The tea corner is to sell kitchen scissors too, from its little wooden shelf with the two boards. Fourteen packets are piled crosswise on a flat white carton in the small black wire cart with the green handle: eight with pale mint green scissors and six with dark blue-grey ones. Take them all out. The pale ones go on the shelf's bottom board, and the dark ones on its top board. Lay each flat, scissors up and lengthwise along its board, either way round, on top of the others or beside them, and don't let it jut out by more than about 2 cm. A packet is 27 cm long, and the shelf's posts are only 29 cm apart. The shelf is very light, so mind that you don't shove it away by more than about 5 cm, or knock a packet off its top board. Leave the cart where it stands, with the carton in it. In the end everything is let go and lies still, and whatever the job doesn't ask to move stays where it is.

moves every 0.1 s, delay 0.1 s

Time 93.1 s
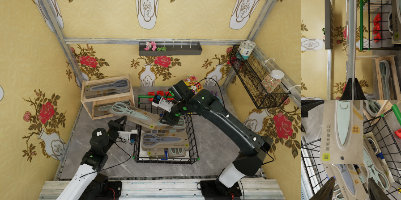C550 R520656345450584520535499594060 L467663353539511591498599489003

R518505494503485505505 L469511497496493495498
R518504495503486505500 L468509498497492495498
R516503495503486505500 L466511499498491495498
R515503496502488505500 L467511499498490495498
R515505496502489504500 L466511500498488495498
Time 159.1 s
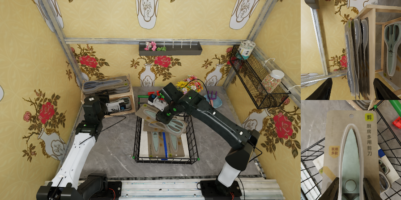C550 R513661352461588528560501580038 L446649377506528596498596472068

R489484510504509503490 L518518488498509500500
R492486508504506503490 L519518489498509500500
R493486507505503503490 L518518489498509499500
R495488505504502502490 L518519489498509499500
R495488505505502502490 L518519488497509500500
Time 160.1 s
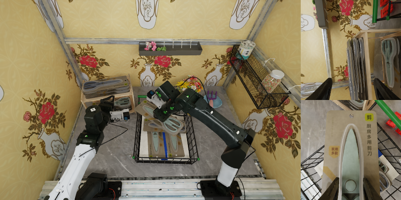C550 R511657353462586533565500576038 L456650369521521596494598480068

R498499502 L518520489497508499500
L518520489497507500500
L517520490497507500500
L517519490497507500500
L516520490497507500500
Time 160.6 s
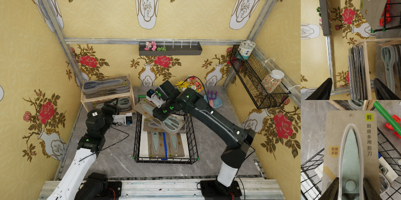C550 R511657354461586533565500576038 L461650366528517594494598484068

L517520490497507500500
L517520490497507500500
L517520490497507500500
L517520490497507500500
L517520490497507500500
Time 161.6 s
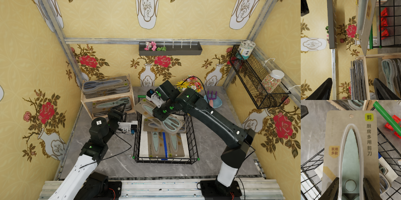C550 R511657354461586533565500576038 L473652358543510590494599492068

L516519491497506499500
L515519491497506499500
L515519492497505500500
L515519491497505500500
L515519491497505499500
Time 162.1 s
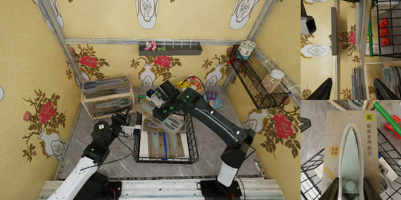C550 R511657354461586533565500576038 L479653355550506586495600496068

L513519491497505499500
L513520492496505500500
L513519492496505500500
L514519492496505499500
L514520491496505499500
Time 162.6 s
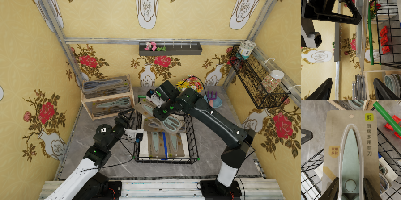C550 R511657354461586533565500576038 L483653352556503583496600499068

L513520492496504499500
L511519493496503500500
L509518494496503500500
L508518495496502500500
L508519495496502500500
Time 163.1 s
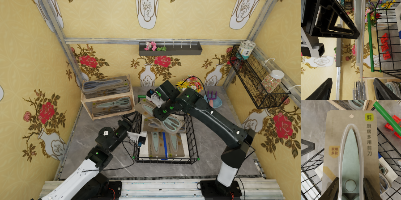C550 R511657354461586533565500576038 L488653349560500580497600502068

L509520495496503500500
L506520497495502500500
L504520499495501501500
L503520499494501501500
L503521500493501502500
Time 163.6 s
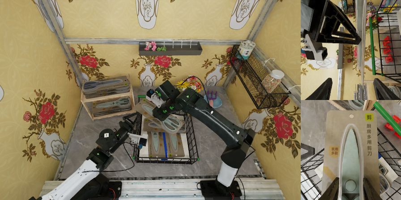C550 R511657354461586533565500576038 L489653348562497579499600504068

L503522500493501502500
L503522500493500502500
L503521500493500502500
L501514500495500502500
L499509501497500501500
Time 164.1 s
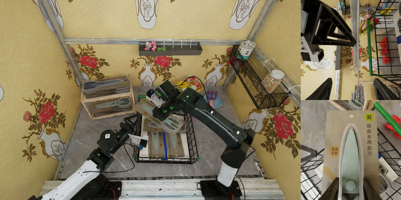C550 R511657354461586533565500576038 L490656347563500578499600501068

L499507501
L500505501
hold
hold
hold
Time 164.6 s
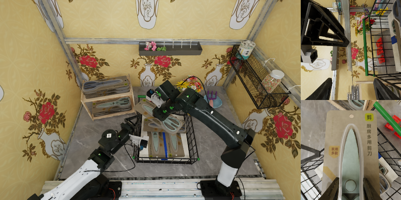C550 R511657354461586533565500576038 L490659347562503578497600498068

hold
hold
hold
hold
hold
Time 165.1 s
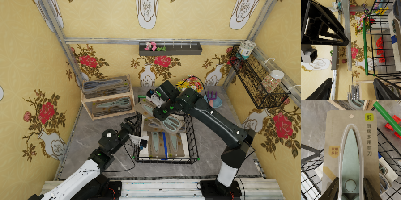C550 R511657354461586533565500576038 L490659348562503578497600498068

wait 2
L504498497501501499500
L508497494502502499500
L513498497502503499500
L516498501502503498500
L515497508
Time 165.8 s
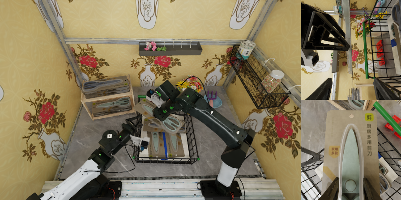C550 R511657354461586533565500576038 L493658346565502576498600499068

L514496511502500499500
L509490508503499498500
L507481507505499497500
L508476507506500496500
L508479508505500496500
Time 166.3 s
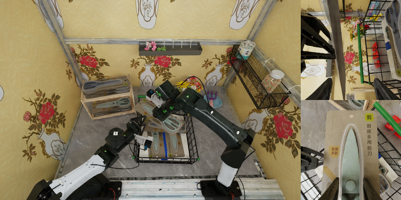C550 R511657354461586533565500576038 L497663350566507575495600495068

L508483508504500497500
L508483507504500497500
L507482506504499497500
L507482505504499497500
L506483505504500497500
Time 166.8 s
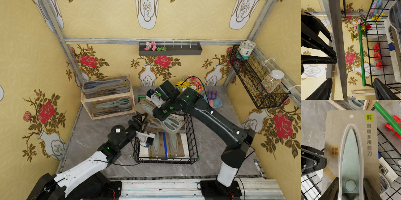C550 R511657354461586533565500576038 L499662352566507575495600495068

L505484504504500497460
L503485503504499497460
L503484502504499497460
L502487502503499498471
L502492502502499499482
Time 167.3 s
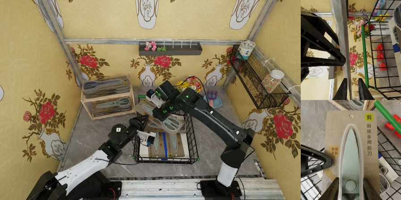C550 R511657354462586533565500576038 L500659353566503575498600498003

L501498501
L502499501
hold
hold
hold
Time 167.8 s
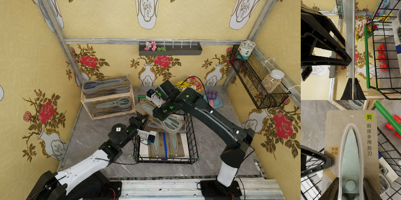C550 R511657354461586533565500576038 L500658353565503576500600497003

hold
hold
hold
hold
hold
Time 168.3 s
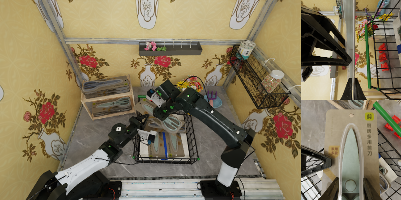C550 R511657354461586533565500576038 L500658353565502576499600498003

hold
R499501498500501500517
R500502498500501499517
R504498495499501499515 L500502499
R510494494499500498500 L498497499498500495498
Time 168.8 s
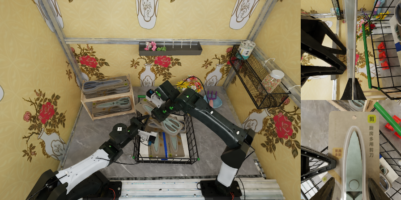C550 R510657353461586533565500576053 L501661353566506575491600499003

R513480495501499500500 L491494500497498493498
R514465494503498502500 L486497500496496493498
R511464496505493504500 L474502499494493494498
R509472497505489504500 L462509499492490495498
R511491500503484501500 L453515500491487496498
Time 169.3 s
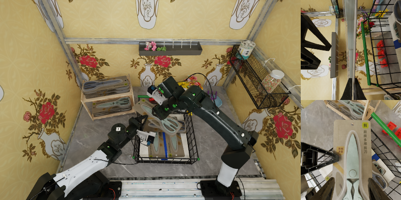C550 R511646351455582536563500578053 L496659353562506578493600498003

R512501504502481500500 L452517500491486496498
R513506506501480500500 L455518499491487496498
R515512507502479500509 L455517499491488495498
R515515507502478501509 L454517499492487495498
R517516508503478501505 L456516499492488494498
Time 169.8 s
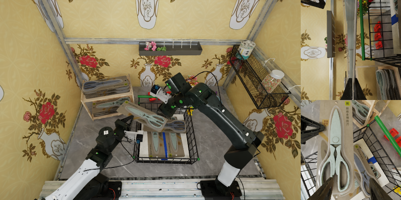C550 R517651355450582527546499589062 L473662354543509590495600493003

R516518510503479502500 L459516499493489494498
R516521509502480501500 L459515500494489494498
R517525509502481501500 L459515500494489494498
R511516505502485501500 L474513499495493494498
R510517503501487502500 L475512499496493494498
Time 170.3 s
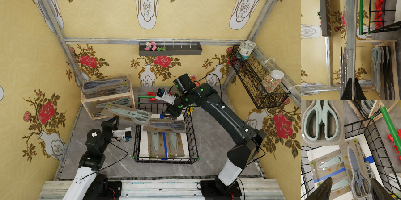C550 R524660360448583520532497595062 L456664355525511596498599489003

R510518503501487502500 L471513500497491493498
R512524503499488501500 L464512501497488493498
R515525505499489500500 L461513502497485494498
R512525504499488501500 L462513504498484495498
R509523502499489501500 L469513504499486495498
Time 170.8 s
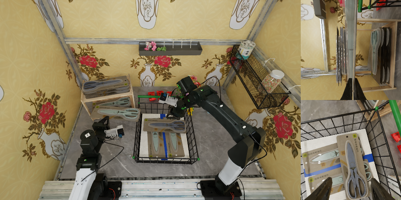C550 R528667362448584516524496597062 L443667356510513599501599487003

R509526502498490501500 L471517506498485496498
R509528502497490500500 L473519508499484496498
R510530502497491500500 L478520510499484497498
R509531502496491500500 L482521511499485497498
R508530500495492500500 L490518510500487497498
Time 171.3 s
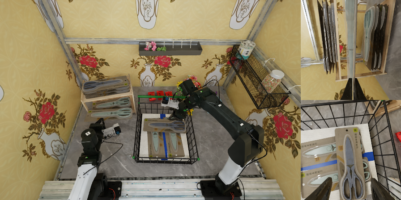C550 R531675363448585512515496599062 L434679360490524597502597476003

R507528500495493500500 L494515510501489497498
R507526499495494501500 L496512508502491496498
R507524498495494501500 L497507507503492496498
R506520498495495501500 L497502504504493496498
R505518498495495501500 L498501504504494496498
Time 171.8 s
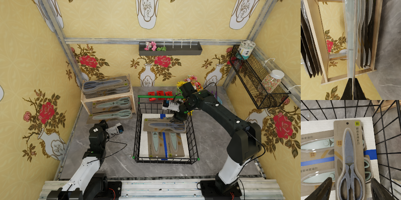C550 R533681364449586510511496599062 L434687363483530594501595470003

R505517497495496501500 L498502503504495495498
R505518496495496501500 L499503503504495495498
R506517496494496501500 L500503503504496495498
R505516496494496501500 L500503503504496495498
R505515496494497501500 L499503502503496495498
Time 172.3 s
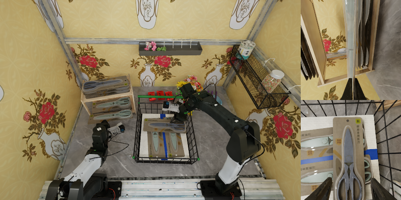C550 R534683364449586509510496599062 L435689364481531593501595468003

R505514495494497501500 L499502502503496495498
R504513495494497502500 L500501502504496495498
R504512495494497502500 L500499502504496495498
R504512495494498501500 L499496501505497495498
R504512495494498501500 L498494500506497495498
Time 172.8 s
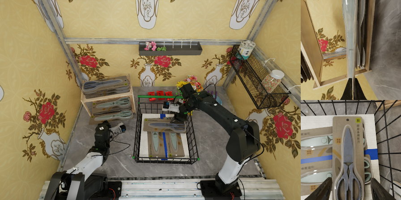C550 R534684364449586508509496599062 L435692365479533592501594466003

R505512495494498501500 L498493501506497495498
R504511495495498501500 L498494500505498495498
R503506495496498501500 L499496500505498494498
R500502495 L499497500504499495498
R500499497 L500498499503499496498
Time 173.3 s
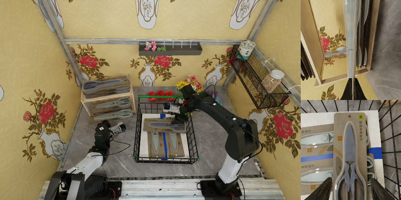C550 R535687364448585504507500600062 L435690365478530593505595470003

hold
hold
hold
hold
hold
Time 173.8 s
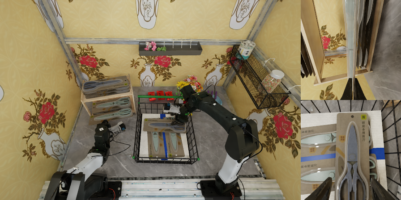C550 R534687363448585503507501600062 L435690365478529593507596471003

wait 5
R495502506502502501500 L500496507501501501498
R490505511504502501500 L500493515503502501498
R481517512504502501500 L497495525
R474528510503502501500 L494494535502501501498
R478526505 L495488530503501501498
R481531501501500499500 L496484533504501501498
R484531502 L495486534504502501498
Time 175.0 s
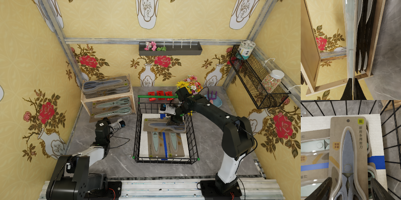C550 R528693366446584504507500600062 L433692373478531592507595470003

R486534501 L493493540
R488534500501500498500 L492496541
R493529499500501498500 L493495541502501501498
R496524498500501497500 L493493542
R498517497 L492490542504501501498
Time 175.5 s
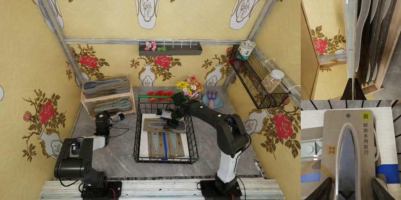C550 R525703366446584503507501600062 L430693387478532592507595469003

R498514496 L491490540505501501498
R499514496500500497460 L493501528502501501498
R500515495500500497460 L496512517498501500498
R501515495499500496460 L499522506492501499534
R501515495499501496463 L500525502487502498534
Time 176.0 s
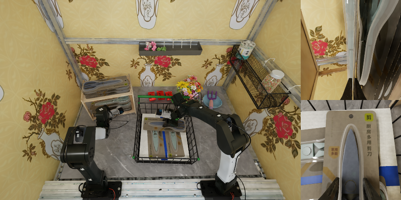C550 R524703366445584504507500600038 L428694395478531592508595469014

R502515494499501496463 L500519503485501497522
R502516493498501496463 L499517504482501497500
R502511490496501495490 L499510505486501497500
R502506487494501493490 L498503505490501498500
R500491486494501493490 L499504496493500498500
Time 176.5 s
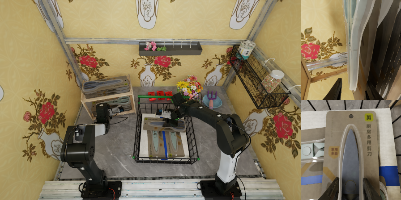C550 R524703366446584504507500600038 L427696398479542588509591459035

R498476486495500493490 L501504488495500498500
R498476487495500495490 L501503488496500499500
R498468492499499498490 L505507477495501499500
R500462495501499499490 L509511468494502499500
R499452496504499500490 L514510467494505500500
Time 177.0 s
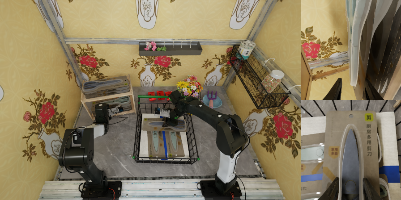C550 R523696363450587499507505600038 L428694393479542588510591459035

R498444496506499501490 L518504474495508500500
R499451494506499501490 L517505484495508500500
R500447492506501501490 L523502479496513500500
R499443492507504501490 L530498472496518501500
R497440494507511502490 L539489464498522501532
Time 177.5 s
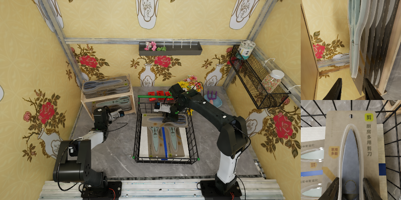C550 R522683363451587502507502600038 L434689385488538592507592462035

R495440495507517502490 L544480463501524501532
R495449493505520502490 L543484466500523500517
R495457493504521502490 L540493468498521500500
R496465493503520501490 L534502473496518501500
R497468493503520501490 L534505473496517501500
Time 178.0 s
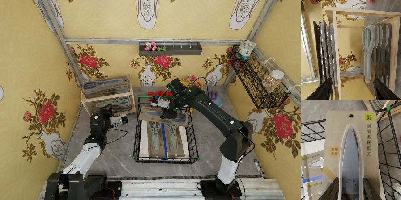C550 R518671360453588513528500596038 L449672372514524596500597476067

R496467494504520502490 L535503474497517501500
R496467494504519503490 L534502475498515501500
R496466495505519504490 L535501476499515501500
R495466495505518504490 L535504476499515502500
R496467495505517504490 L534505477499514502500
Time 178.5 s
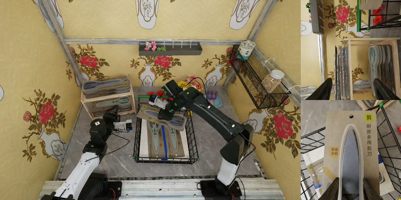C550 R516668358458589519544501590038 L461665364530515594498599485067

R496467495506516504490 L535506477499514502500
R496468496506516504490 L537505477500514501500
R498470497506514504490 L532507480499512502500
R497469497506514505490 L532506481500512501500
R497471497505514504490 L532503482502511501500
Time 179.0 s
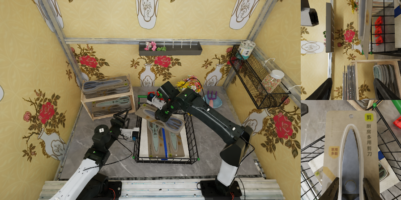C550 R513665355462589525557501582038 L476660355549507587497600493067

R498473498505511504490 L524505487501508501500
R496474499506508504490 L522504488501507501500
R495478499506506504490 L522501488502507501500
R496481500506504504490 L525501486502508500500
R496482501505503504490 L525501486502508500500
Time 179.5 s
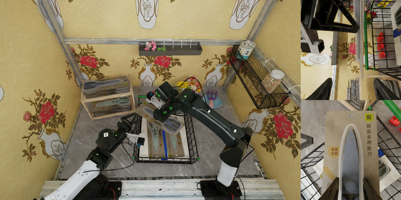C550 R511661353463588529564502577038 L488658348561501579500600499067

R498483503505502503490 L520503496501505501500
R499483504506502503490 L518505504499503502500
R499484504506502503490 L515508512498500503500
R499486504505502503490 L514507515497500503500
R498486503505501503490 L510499512
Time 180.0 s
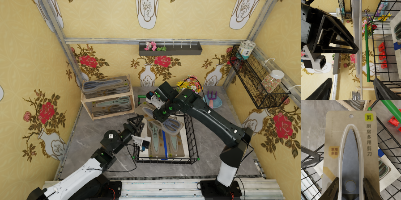C550 R511660353464588530565501576038 L496660348566502575499600498067

R498486502504501503490 L508493510
R498488502504500503490 L508492509
R499491501503500503490 L508497509
R500494500 L508499510499499502500
R501496499 L508499510
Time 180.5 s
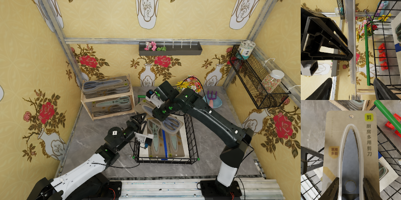C550 R510657354461586534565500576038 L498659351566501575500600499067

L507498509
R501504499 L506499508
R501506499 L506500507
R500506499 L505500506499500503460
R500503500 L505500505499500503460
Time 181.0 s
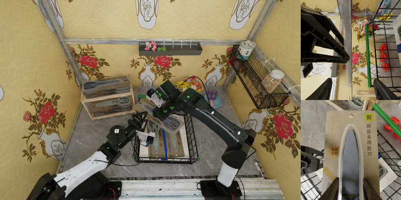C550 R511656354461585534565500576038 L499658352566501575500600500049

R500502500 L504500504499500503460
R500502500 L503503504498500503471
L503504504498500503482
R500503500 L503503504499500503500
R500503499 L503503504499500503500
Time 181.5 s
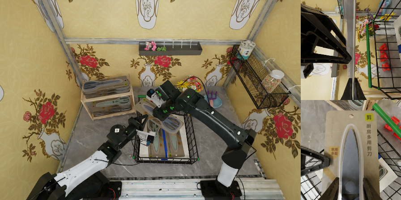C550 R511656354461585535565500576038 L499657353566500575500600499003

R500502499 L502503503499500503500
R499503498 L501503502499500503498
R498503498 L501504501
R498503498 L501504501
R498503498 L500504501
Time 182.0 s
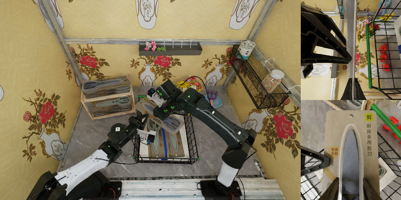C550 R511656355461585535566500575038 L500657353566501575500600499003

R498503498 L500504500
R498503498 L500504500
R498503498 L500504500
R498503498 L500504500
R498503498 L500504500
R498503498499499498517 L500504500
R499504497499499498517 L500504500
R502499495498499498515 L500505500
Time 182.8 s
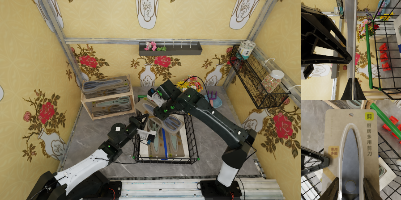C550 R510657353462586534565499576053 L500659354566505575495600498003

R509491496 L499498500500499497498
R511472496501502504500 L492499501499496498498
R512459495504502507500 L486503502498492500498
R515459500506507508500 L472503500497487502498
R517465502506512508500 L460500499497483503498
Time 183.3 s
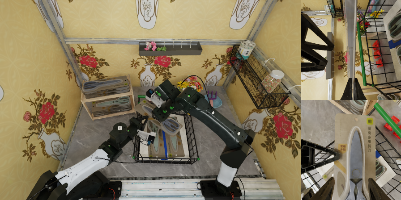C550 R511651351461585535565499576054 L497663354560513579488599493003

R522476501504518507500 L451494497499480503498
R526483501504522506500 L447495497498478503498
R526490502504521504500 L456499498498481503498
R526495502504523504509 L457498499497481502498
R525499503504524505509 L455494499498481502498
